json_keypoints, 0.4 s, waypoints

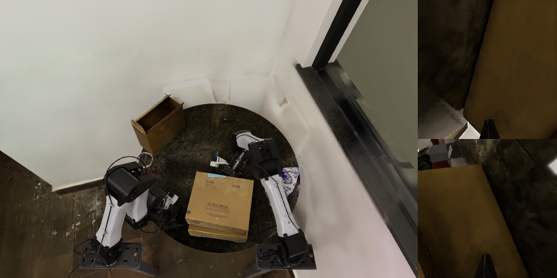R 295 -98 54, -70 52 -48, 27 -43 -86, 0. L 135 62 55, -8 -82 -57, 22 -57 79, 0. Camera -116 -15 1114, 53 -2 -85, 0 -100 2
{"right": {"points": [379.0, -160.5, 112.6, 292.3, -93.2, 63.1, 297.8, -101.8, 45.8]}, "left": {"points": [144.4, 160.5, 122.8, 137.4, 56.4, 62.7, 133.0, 67.7, 46.9]}}

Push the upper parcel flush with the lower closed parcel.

{"right": {"points": [379.1, -164.7, 109.4, 291.7, -97.7, 60.7, 296.9, -106.4, 43.4]}, "left": {"points": [143.1, 163.3, 125.7, 137.1, 59.3, 65.4, 132.5, 70.6, 49.6]}}
